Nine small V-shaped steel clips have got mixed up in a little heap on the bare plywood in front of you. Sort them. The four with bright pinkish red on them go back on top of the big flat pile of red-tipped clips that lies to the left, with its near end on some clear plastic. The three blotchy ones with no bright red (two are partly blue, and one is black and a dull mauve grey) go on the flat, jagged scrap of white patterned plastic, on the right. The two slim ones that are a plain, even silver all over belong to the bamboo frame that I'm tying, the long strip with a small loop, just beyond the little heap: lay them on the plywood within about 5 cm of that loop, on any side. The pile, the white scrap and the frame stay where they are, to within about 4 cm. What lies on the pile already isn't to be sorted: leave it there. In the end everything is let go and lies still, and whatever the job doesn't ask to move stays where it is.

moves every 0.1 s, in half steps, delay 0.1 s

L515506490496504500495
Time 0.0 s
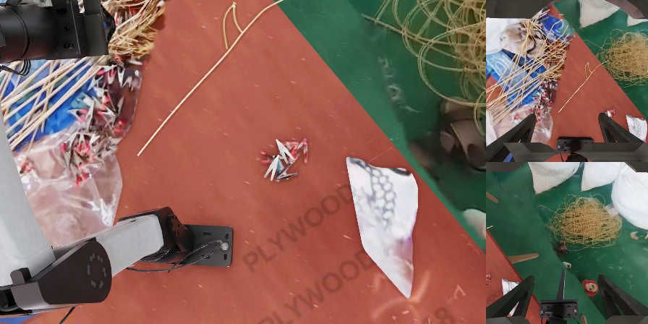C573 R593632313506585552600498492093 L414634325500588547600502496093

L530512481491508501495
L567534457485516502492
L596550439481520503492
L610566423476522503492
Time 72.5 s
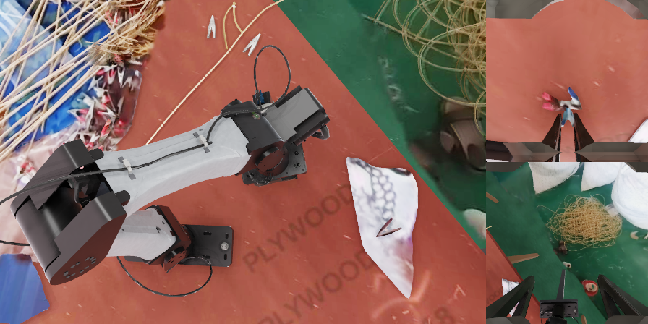C573 R593632313506585552600498492093 L467710286497600498599503515018

L498500501500500500493
L498500501500500500495
L498500501500500500495
L511482510502500496506
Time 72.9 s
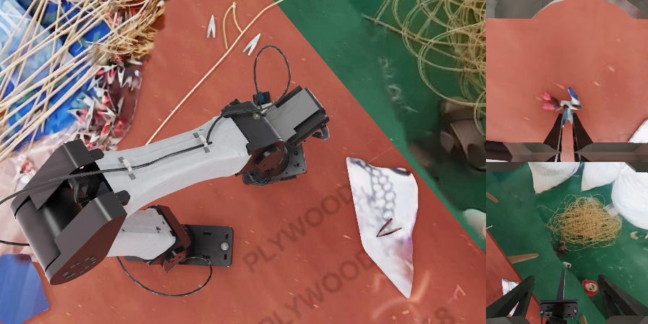C573 R593632313506585552600498492093 L467710286497600498599503515016

L522464517506500491500
L524436515506500491500
L524410515508500490500
L514406510505500492500
L502416503502500496500
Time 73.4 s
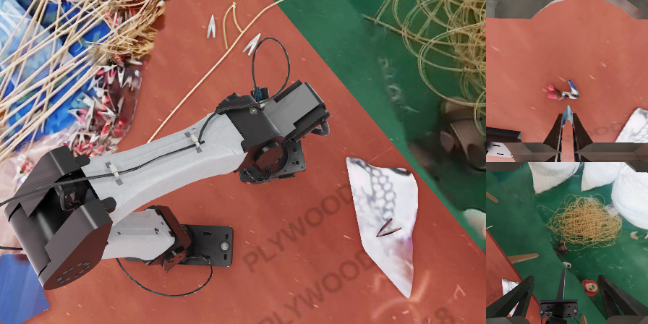C573 R593632313506585552600498492093 L467703286496600497599504515016

L505444504
L513462509504500495500
L516472511505500492500
L514476510505500492500
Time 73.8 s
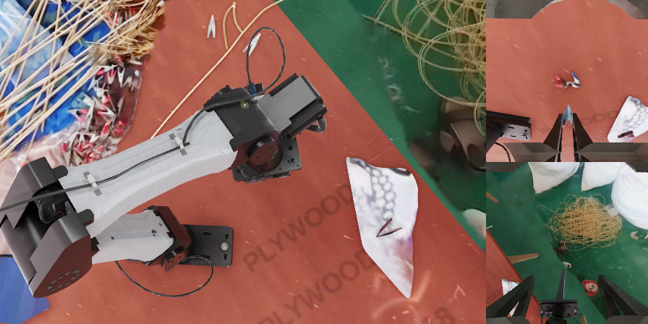C573 R593632313506585552600498492093 L466697285495600496599506515016

L514476510505500492500
L515476509505500492500
L512480507504500495500
L508486505
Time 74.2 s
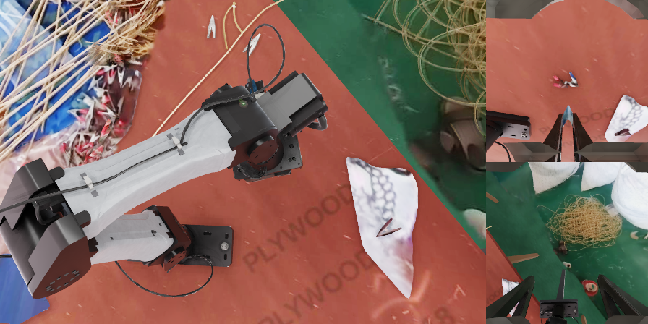C573 R593632313506585552600498492093 L467696286496600497599504515016

L501494502
hold
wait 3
L521504492498516501500
L542508480498532504500
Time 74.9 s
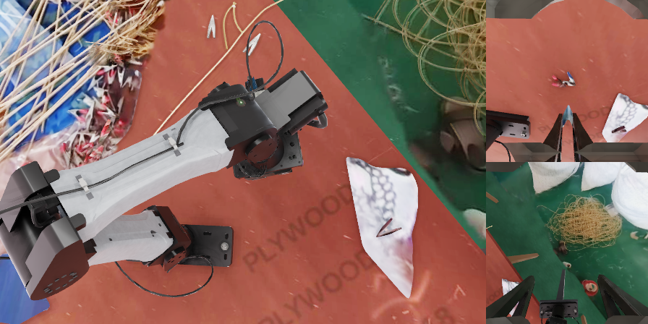C573 R593632313506585552600498492093 L468694286497600498599503514016

L590512462498560504500
L622518446497578507500
L646518438496592505500
L652520437498598504500
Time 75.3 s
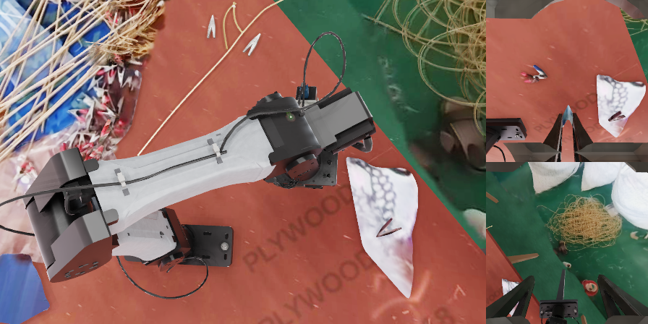C573 R593632313506585552600498492093 L480694281497600499599503490016

L640538441498600504500
L624556445497600507500
L569586459498588511500
L525604472497578514500
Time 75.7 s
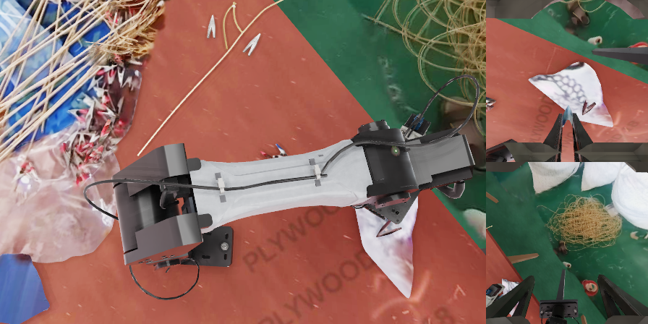C573 R593632313506585552600498492093 L507698271497600500579502439016

L495592484496552512500
L483576492496532512500
L488540496497518507500
L506514501500510500500
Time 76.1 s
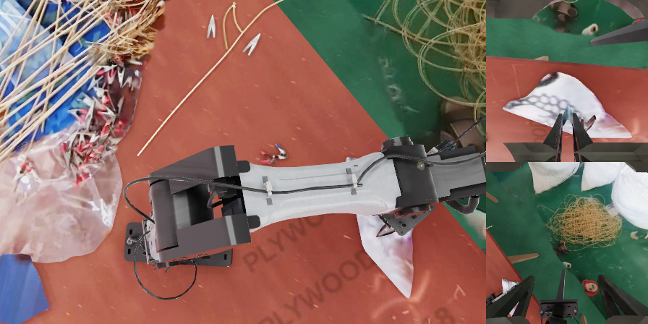C573 R593632313506585552600498492093 L511707270496600501562503421016

L504512502500506500514
L503512501500504500513
L504512500500504500508
L503512501
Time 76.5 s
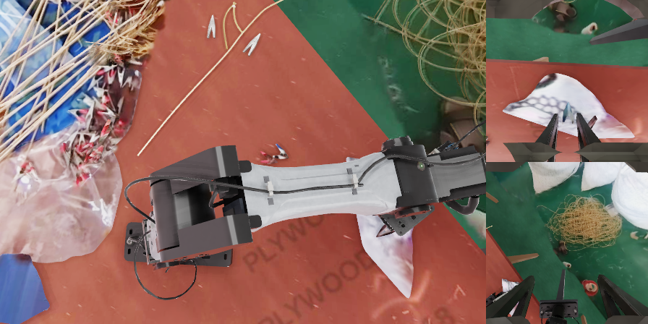C573 R593632313506585552600498492093 L511707270496600501560503420028

L503512501
L504512500
L500512500
L497512499
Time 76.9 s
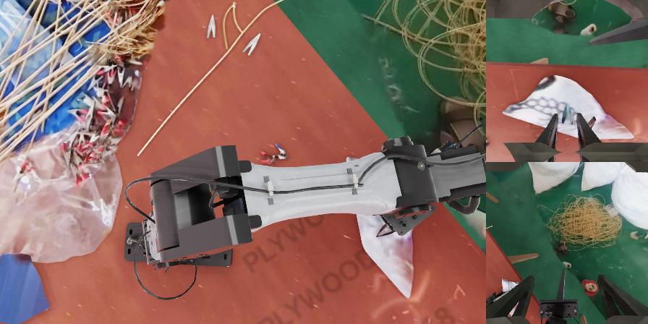C573 R593632313506585552600498492093 L512707270497600501559502419029

L497512499
L496512498
L494510499
L497504499
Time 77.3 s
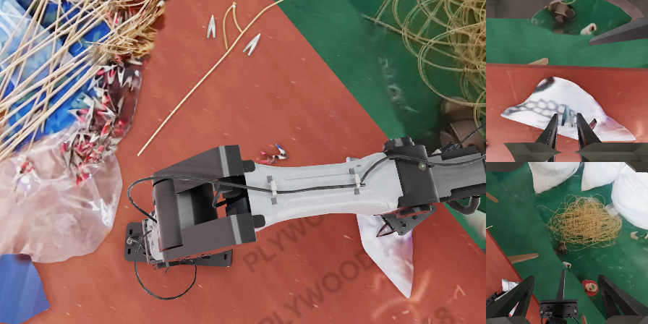C573 R593632313506585552600498492093 L512708270497600501559503419029

hold
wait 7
L510466501500498496500
L521432503500498488500
L482412516501510490500
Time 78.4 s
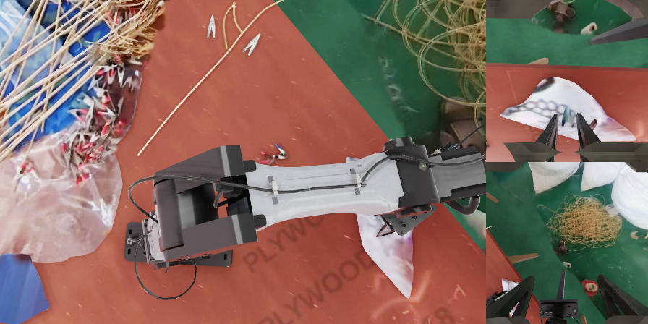C573 R593632313506585552600498492093 L511708270496600501559503419029

L440400529502520492500
L391414548502538492500
L364440563502552492500
L349470568501570494500
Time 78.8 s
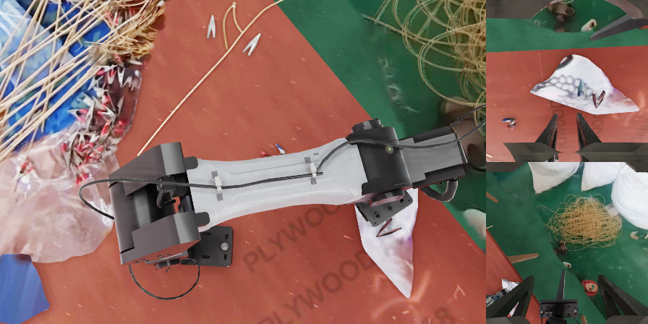C573 R593632313506585552600498492093 L500697274497600501550502414029

L348484566502582496500
L361490560502592496500
L372494556503598493500
L396506545504596495500
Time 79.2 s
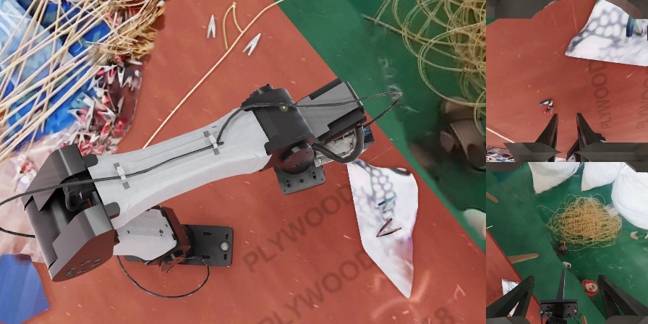C573 R593632313506585552600498492093 L476695284496600500525501403029

L415514538504592495500
L449522521501580497500
L468526509499568498500
L487516501499546498500
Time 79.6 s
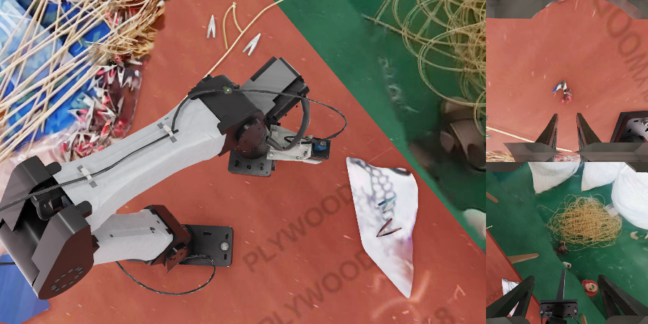C573 R593632313506585552600498492093 L461698292497600501485501401029

L491506496499526498500
L496502498499512498500
L496502498
L496500498
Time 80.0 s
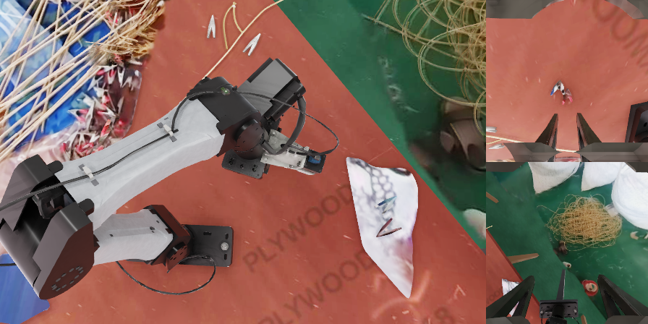C573 R593632313506585552600498492093 L460700292498600501466500406029

L496502498
hold
hold
L502496499
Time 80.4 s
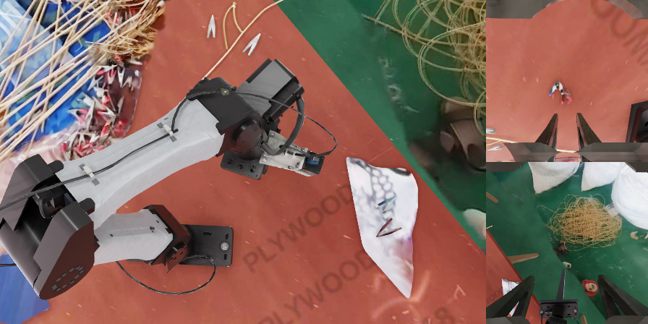C573 R593632313506585552600498492093 L459701292497600501465500406029

L503496501
L503496501
L502496499
L503496498
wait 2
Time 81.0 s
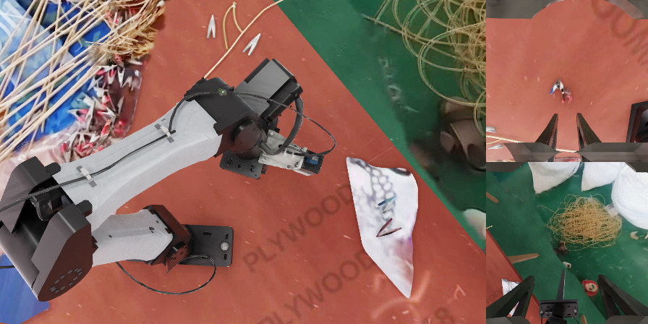C573 R593632313506585552600498492093 L459700292498600502465501406029

hold
L502518499
L502534499
L498542497
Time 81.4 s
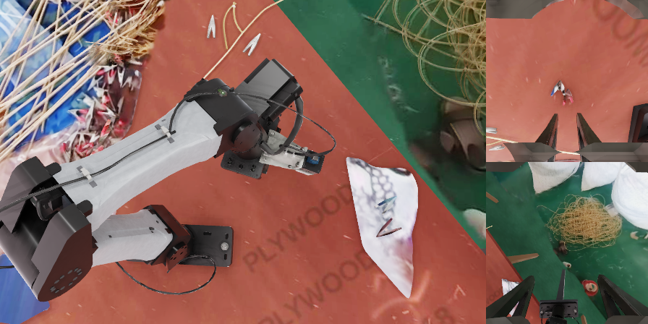C573 R593632313506585552600498492093 L460701293500600503466502406029

L493544493
L493532493496500505500
L493520493496500505500
L495512496
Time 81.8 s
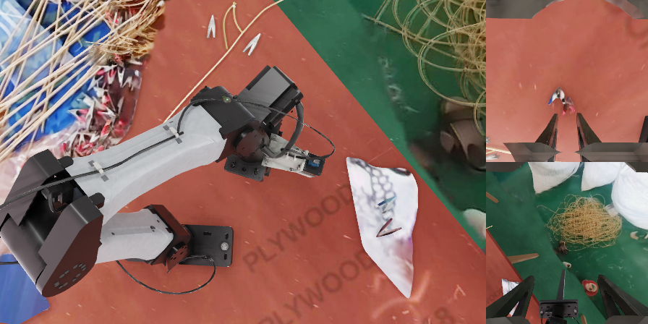C573 R593632313506585552600498492093 L460706293500600503466503406029

L498510497
L498510497
L498508497
L499512498
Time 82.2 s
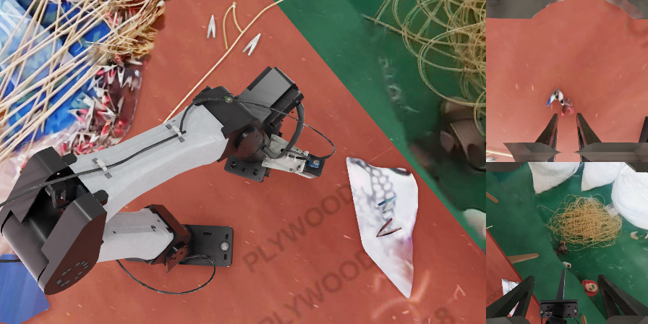C573 R593632313506585552600498492093 L459707292499600502466502406029

L499518498
L498516497
L498512497
L499506498498500501495
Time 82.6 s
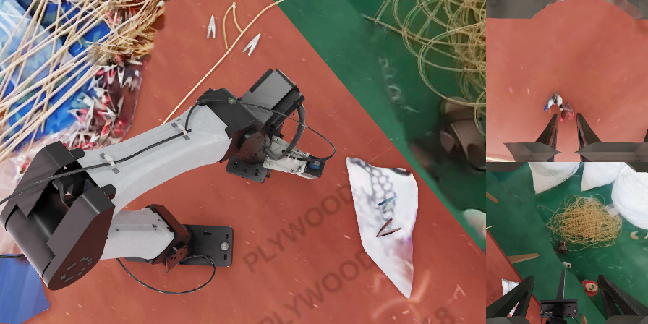C573 R593632313506585552600498492093 L459709292499600502466501406029

L500504500498500501495
L499502498500500500492
L500500500500500500492
L500500500500500500492
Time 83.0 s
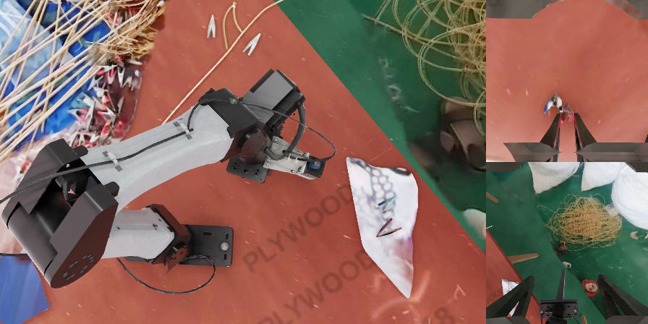C573 R593632313506585552600498492093 L459710292499600501466501406020

L500498500500500500492
L500498500500500500495
L500498500500500500495
L511480510504500495506
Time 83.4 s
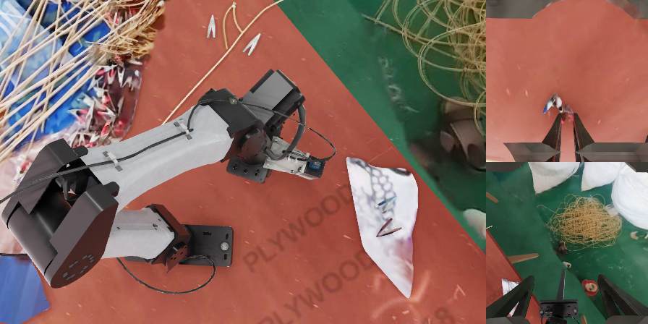C573 R593632313506585552600498492093 L459710292499600501466501406018

L522464519508500490500
L522436519508500490500
L522408519510500489500
L512408511506500494500
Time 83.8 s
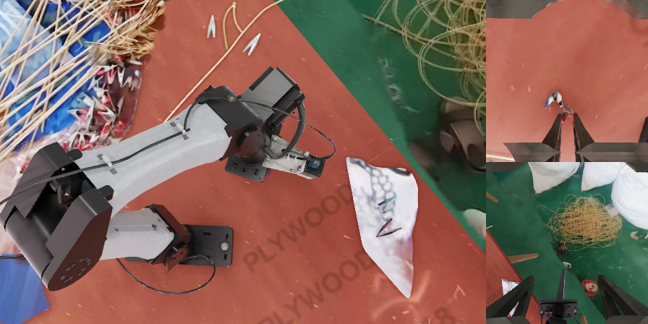C573 R593632313506585552600498492093 L459706292498600501466500406018

L504420502502500499500
L504450502
L511468510506500494500
L513476513507500493500
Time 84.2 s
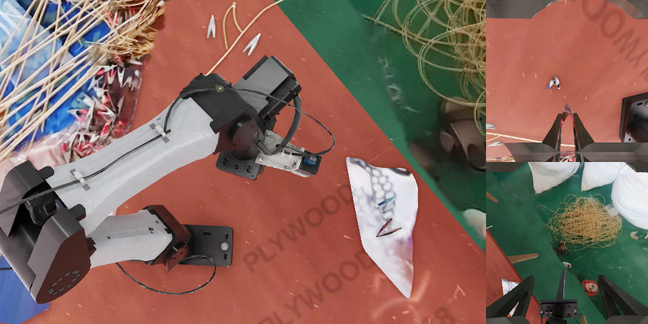C573 R593632313506585552600498492093 L458697291496600499466498406018

L512478511507500493500
L512478511506500494500
L512478511506500494500
L511482510506500494500
L506490506
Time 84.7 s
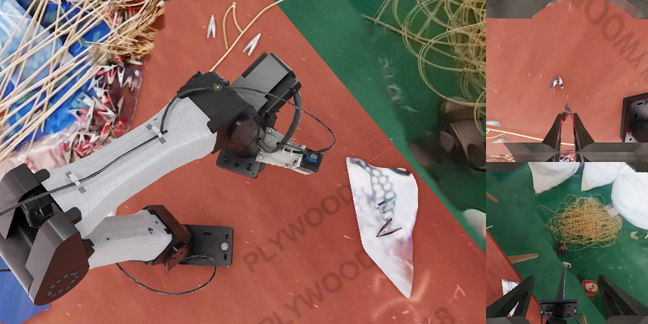C573 R593632313506585552600498492093 L459695292498600501466500406018

L501496502
hold
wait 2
L475506502497488502500
L450514503494478506500
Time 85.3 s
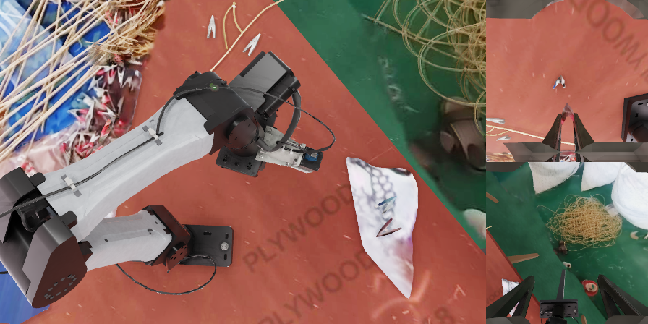C573 R593632313506585552600498492093 L459695293499600502466502406018

L406514520493462504500
L372518527493452504500
L351518531493444504500
L349518527492444503500
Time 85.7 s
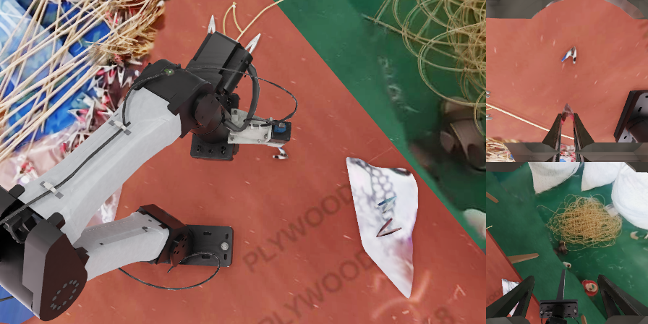C573 R593632313506585552600498492093 L445694299499600502492502400018

L346514529492440503500
L344512531494438502500
L345512525493436500500
L345510525494436499500
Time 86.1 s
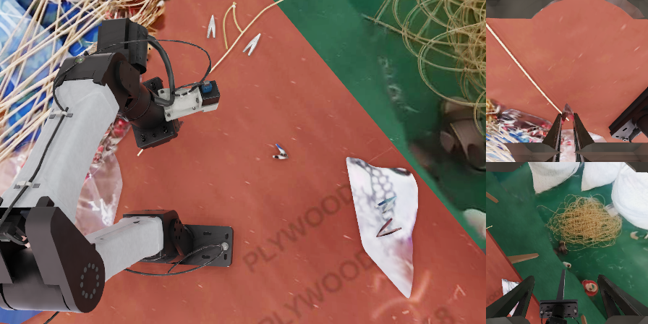C573 R593632313506585552600498492093 L418694306499600501533501406018

L344512516494438499500
L343514514497440499500
L356530509497448499500
L370542504497454499500
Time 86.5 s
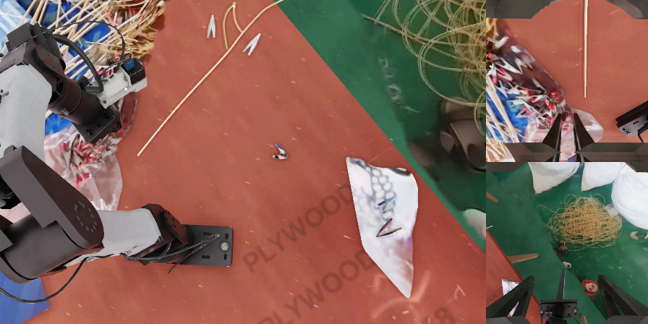C573 R593632313506585552600498492093 L391694308499600499568500426018

L420568487492468495500
L461586475490478492500
L493578474490488492500
L510568470487494491500
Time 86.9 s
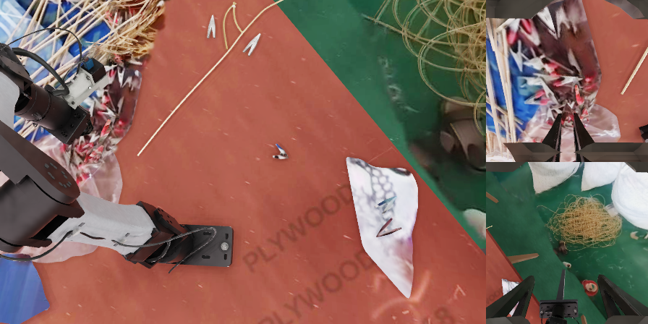C573 R593632313506585552600498492093 L376702309498600500580502440018

L508536486492498495500
L498512504500498500500
L498508501500498500514
L498508501500498500512
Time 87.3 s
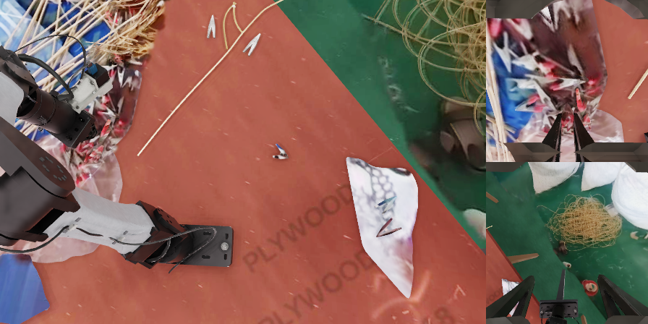C573 R593632313506585552600498492093 L376705309499600499580500441021

L498508501500498500506
L498508501
L498508501
L502508499
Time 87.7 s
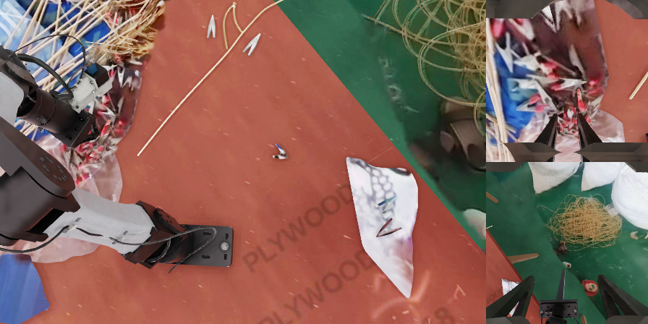C573 R593632313506585552600498492093 L376705309499600500580501441030

L502508499
L502508496
L502508496
L504508495
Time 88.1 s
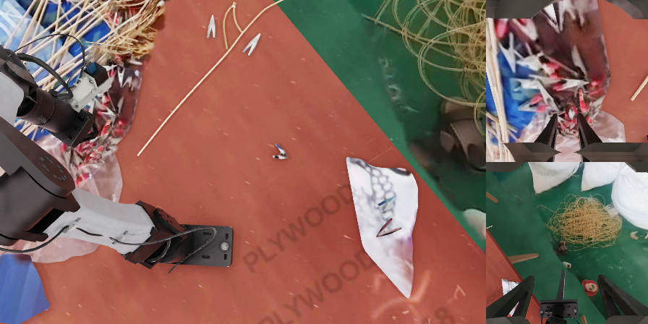C573 R593632313506585552600498492093 L375705309498600500581502441030

L504506495
L502504496
L502504496
L502504496
L502504496
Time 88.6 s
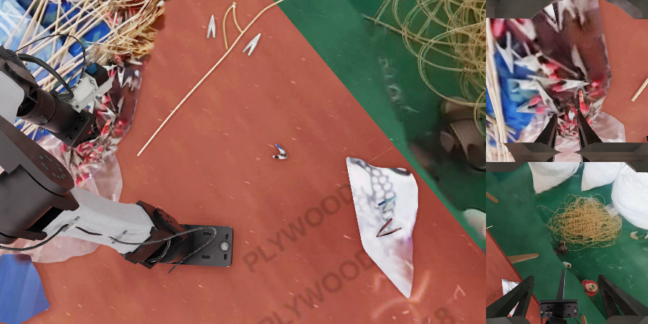C573 R593632313506585552600498492093 L375706309499600500581501441030

L502502496
L502502496
L503502498
L503502498
hold
L494466509505500504500
L486430519510500508500
L541418512507506507500
L591412509510512508500
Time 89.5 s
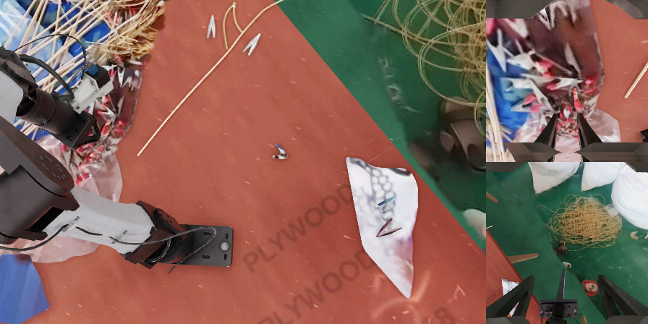C573 R593632313506585552600498492093 L377704308500600498581498441030

L641434502509530506500
L664466490505540504500
L670486480503552501500
L669490475503560501500
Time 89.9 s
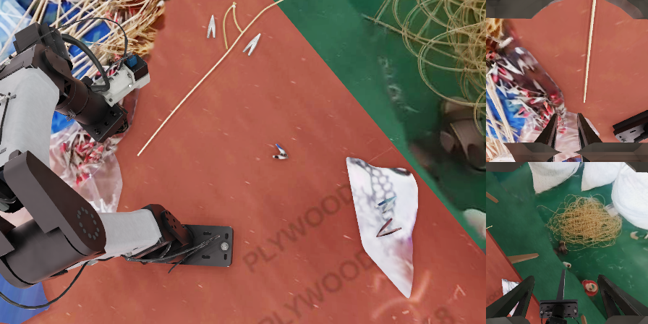C573 R593632313506585552600498492093 L400695309498600501567502426030

L669490471503570501500
L669490468503576501500
L669486468504578500500
L671482471506578498500
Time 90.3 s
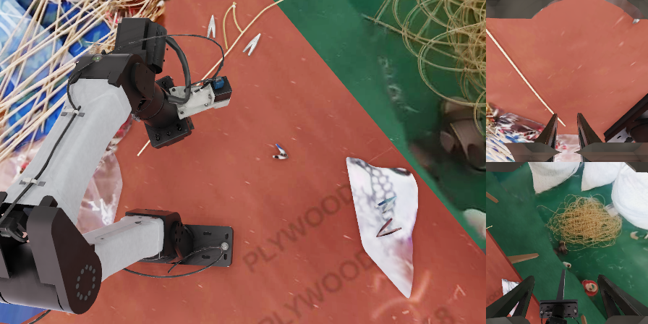C573 R593632313506585552600498492093 L430695305499600502527502404030

L666486466505576497500
L664488467505576497500
L639496473505568497500
L619504479507564496500
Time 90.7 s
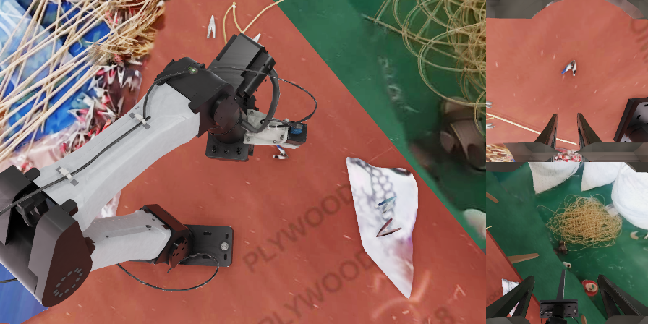C573 R593632313506585552600498492093 L456696297499600501480501402030

L570516484503552498500
L533524484500546500500
L513514494500532500500
L505508492500522500500
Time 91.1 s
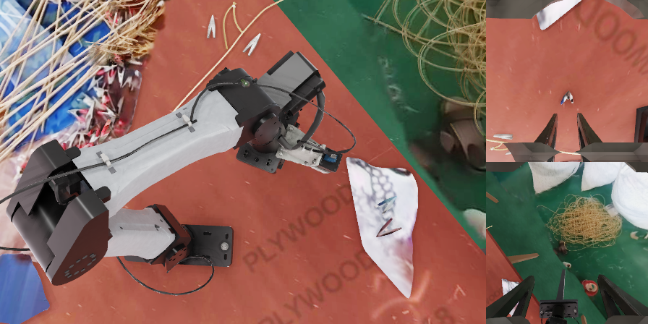C573 R593632313506585552600498492093 L467700294499600501457501410030

L506502494500514500500
L506498494500512500500
L507498496500510500500
L505498497500508500500
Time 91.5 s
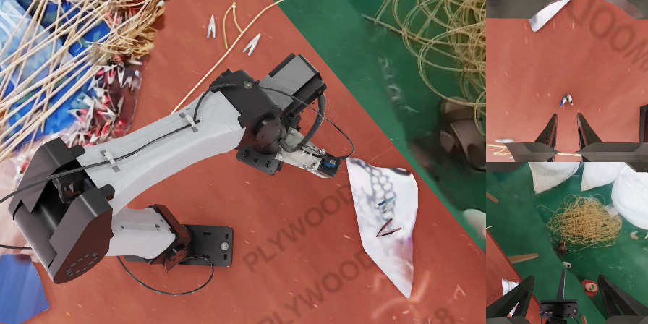C573 R593632313506585552600498492093 L467701294499600501453500412030

L503498498500506500500
L504496500
L503496501
L503496501
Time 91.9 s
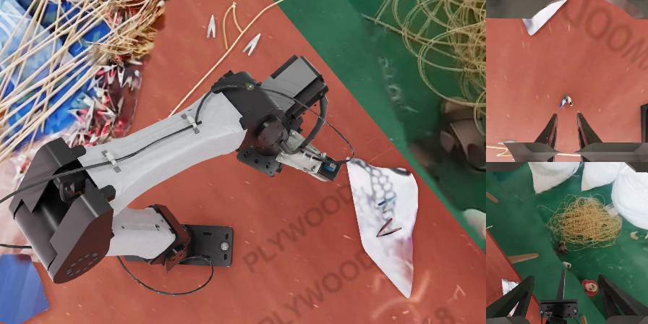C573 R593632313506585552600498492093 L467701293499600501450500413030

L503498501
L504496502
L502496503
L502496503
L504514502
L505532504
L500542500
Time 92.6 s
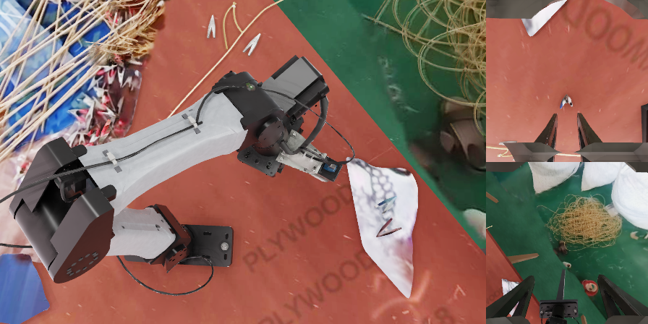C573 R593632313506585552600498492093 L468701294500600502450501413030

L487546491
L483534487
L486522490
L487514491
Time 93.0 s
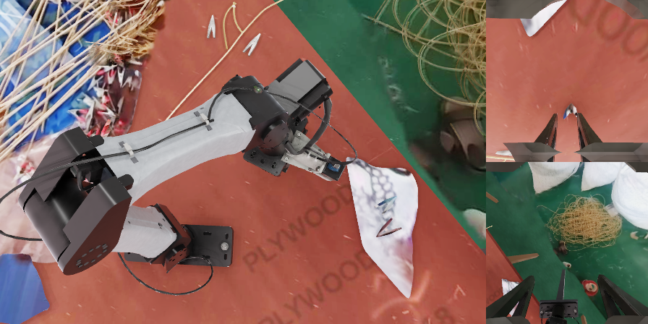C573 R593632313506585552600498492093 L469706295500600502450502413030

L487512491
L487512491
L487512491
L491516494
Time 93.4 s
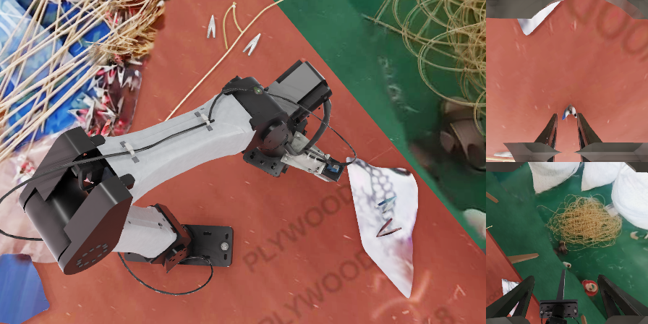C573 R593632313506585552600498492093 L468707294500600501450501413030

L495518496
L496516498
L496512498
L497506499500500500495
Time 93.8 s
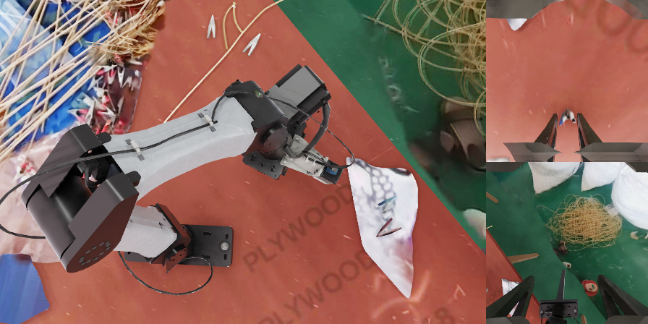C573 R593632313506585552600498492093 L468709294499600501450501413030

L497504499500500500495
L497502499500500500492
L499502498500500500492
L499500498500500500492
